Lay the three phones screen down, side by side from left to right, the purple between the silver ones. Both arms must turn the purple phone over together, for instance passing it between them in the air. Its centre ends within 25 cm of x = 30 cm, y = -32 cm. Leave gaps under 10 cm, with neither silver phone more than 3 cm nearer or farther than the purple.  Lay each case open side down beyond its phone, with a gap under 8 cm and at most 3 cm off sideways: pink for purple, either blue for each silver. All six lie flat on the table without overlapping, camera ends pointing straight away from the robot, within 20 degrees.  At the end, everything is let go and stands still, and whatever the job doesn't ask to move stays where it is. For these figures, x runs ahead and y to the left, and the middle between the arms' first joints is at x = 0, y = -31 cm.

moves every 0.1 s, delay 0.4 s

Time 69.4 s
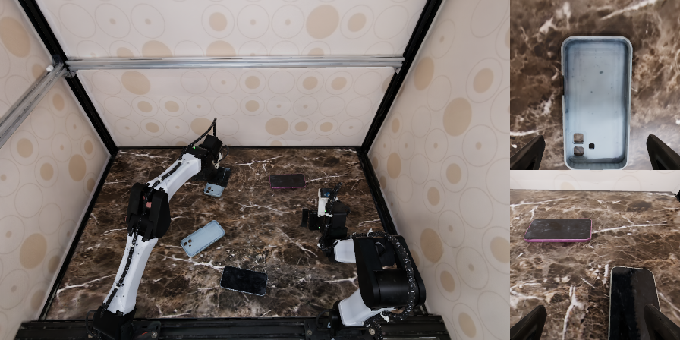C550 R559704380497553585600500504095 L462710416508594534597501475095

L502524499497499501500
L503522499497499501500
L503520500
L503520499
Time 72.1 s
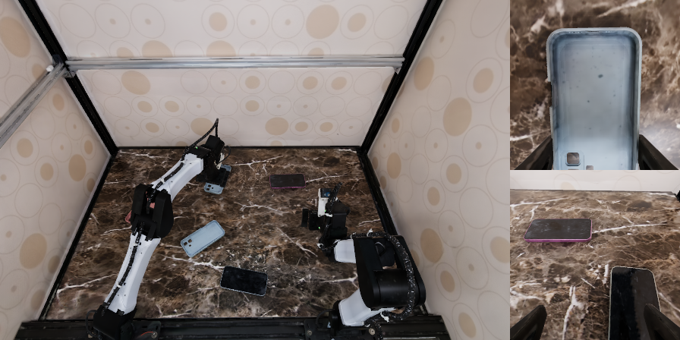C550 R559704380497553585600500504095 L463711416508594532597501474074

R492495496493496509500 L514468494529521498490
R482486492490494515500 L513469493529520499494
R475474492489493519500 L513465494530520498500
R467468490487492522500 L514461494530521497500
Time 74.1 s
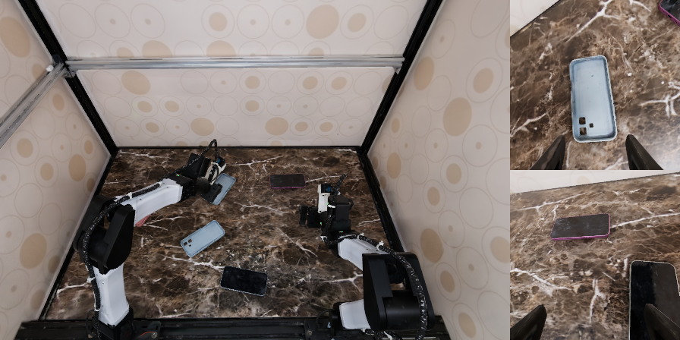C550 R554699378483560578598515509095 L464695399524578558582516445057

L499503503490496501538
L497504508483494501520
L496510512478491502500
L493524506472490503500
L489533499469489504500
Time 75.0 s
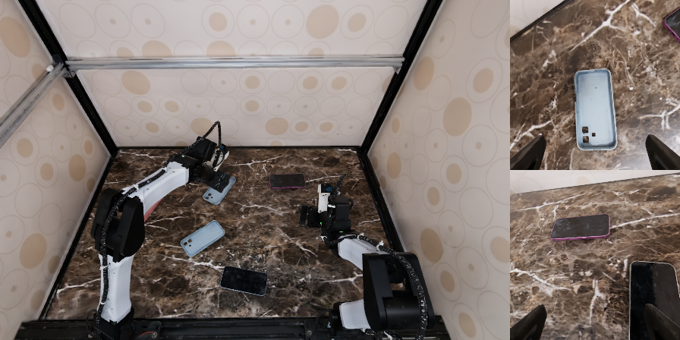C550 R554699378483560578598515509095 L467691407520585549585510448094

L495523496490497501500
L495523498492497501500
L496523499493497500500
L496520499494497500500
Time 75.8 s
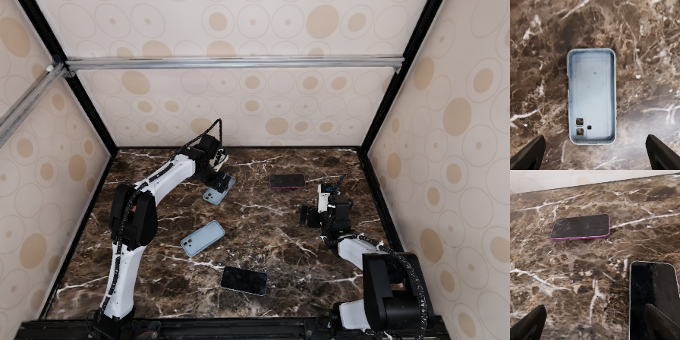C550 R554699378483560578598515509095 L465699405516593534587503452094

L495515499495498500500
L496513498495498500500
L497508498497499500500
L499502498
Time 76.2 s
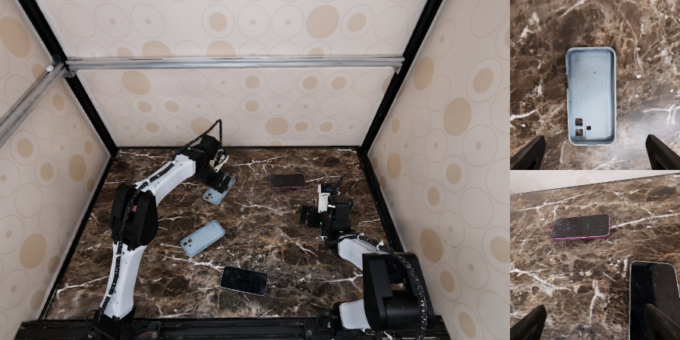C550 R554699378483560578598515509095 L465700406516593534588502452094

hold
hold
hold
hold
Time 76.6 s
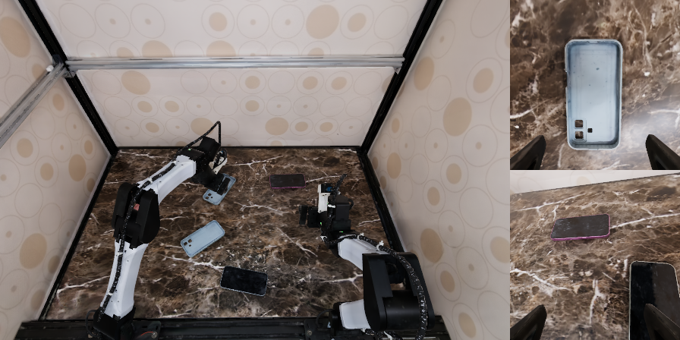C550 R554699378483560578598515509095 L464703405515594530588501453094

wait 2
L500509499
L499519499
L499519499
L501518502
L502515506
L502518506
L501518503
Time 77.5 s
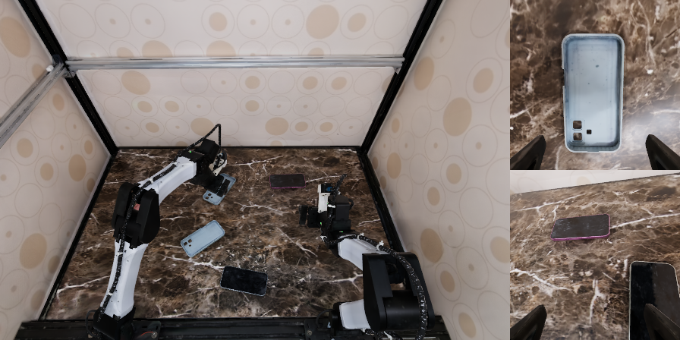C550 R554699378483560578598515509095 L464707404515595529588500453094

L501520503
L500521502
L501522502
L501522502
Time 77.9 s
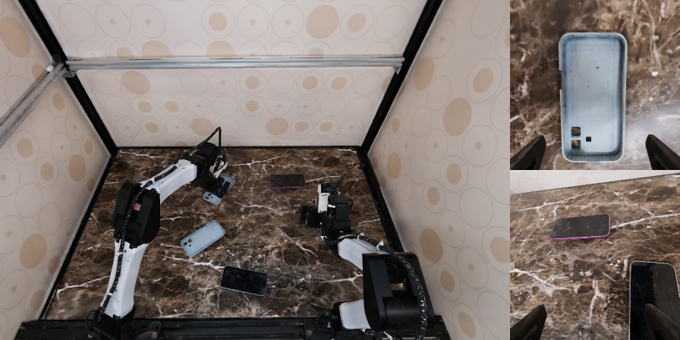C550 R554699378483560578598515509095 L464709405516594531588501453094

L501521502
L500519501
L500515501
L500512500
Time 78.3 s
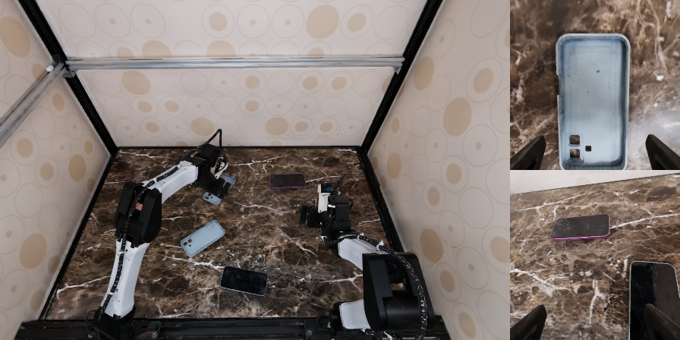C550 R554699378483560578598515509095 L465712406516594531588501453094

L500512500
L500512500
L499512499
L499511499
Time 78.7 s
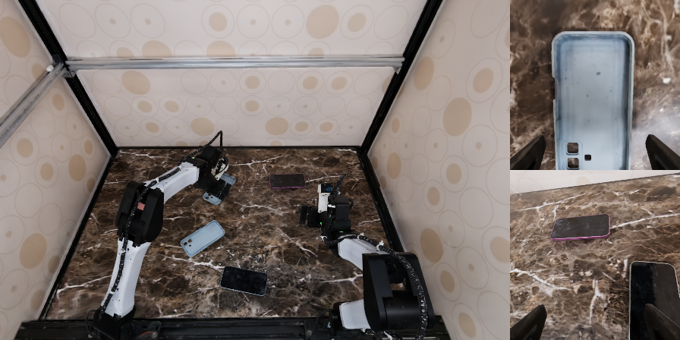C550 R554699378483560578598515509095 L465714407516594531588501453094

L499507499
L500503500
hold
hold
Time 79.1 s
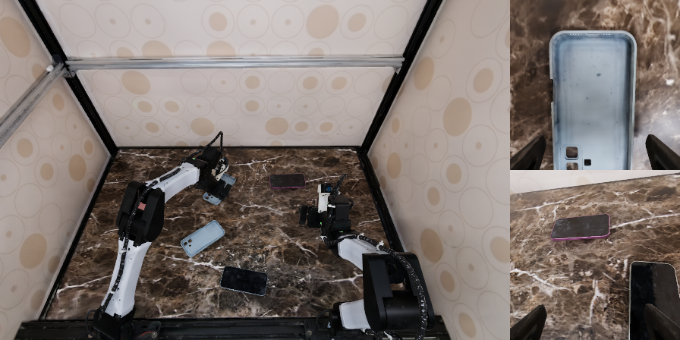C550 R554699378483560578598515509095 L465716407516594531588501453094

hold
L500500499499499501462
L499500499499499501462
L500500500499500500480
L499500500500500501483
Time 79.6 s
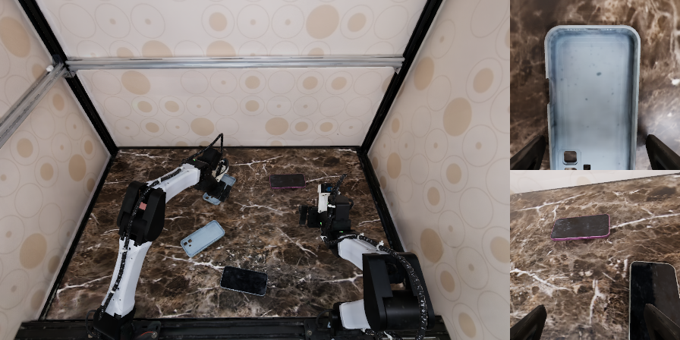C550 R554699378483560578598515509095 L465717407515594530588501453094

L500499499500500501483
L499500499499500500483
L500490499
L500482499
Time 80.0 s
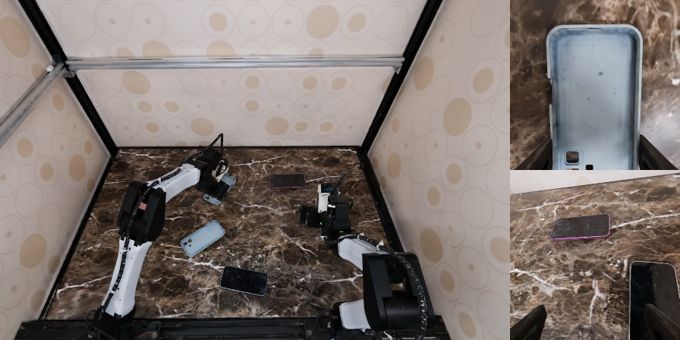C550 R554699378483560578598515509095 L465717407515594530588501453074

L500467499502501500490
L501455500505503499490
L501455500507503499490
L503442497514508498490
L506432495521513496490
L507436490526517496490
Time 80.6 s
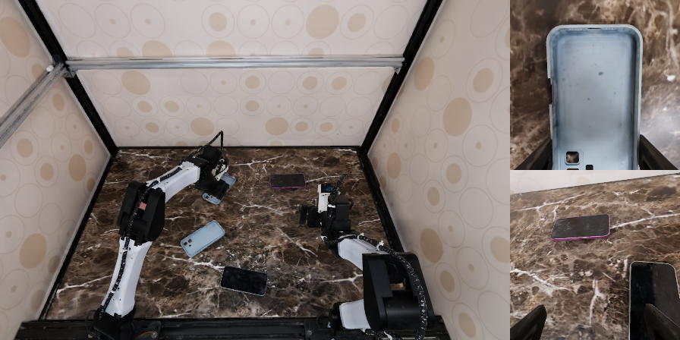C550 R554699378483560578598515509095 L464715406514595528588500453074

L510444492529519495490
R496497498497498504500 L514454493530520495490
R492495496494496508500 L516459494531520494490
R481488491489494514500 L517458495532520493490
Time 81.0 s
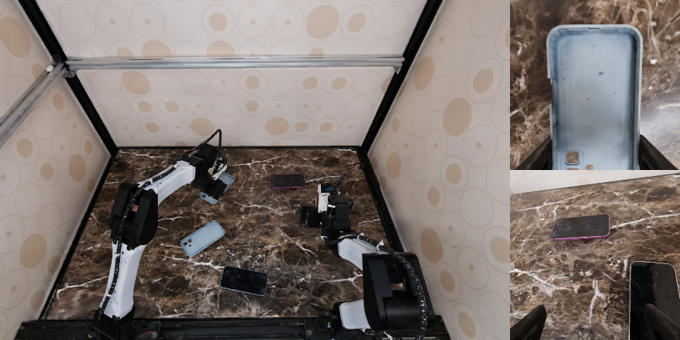C550 R554699378483560578598515509095 L463707402516594531586503448074

R474486484484492518500 L519453496533521492490
R467486477480491521500 L520449496534521492490
R463490472477491523500 L521448495534522492490
R462493467475491523500 L520448493534522492490
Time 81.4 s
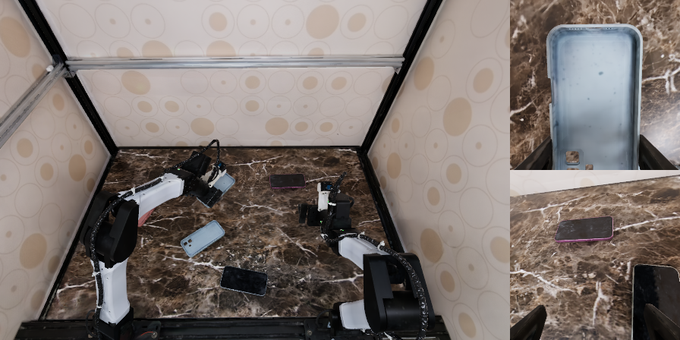C550 R552696379480560578598518511095 L463701394523587544576512436074

R460494465474490524500 L520449492534522492490
R459491465474489524500 L519449490534522492490
R459488466474489524500 L519448489534522492490
R459486466474489524500 L519447488534522491490
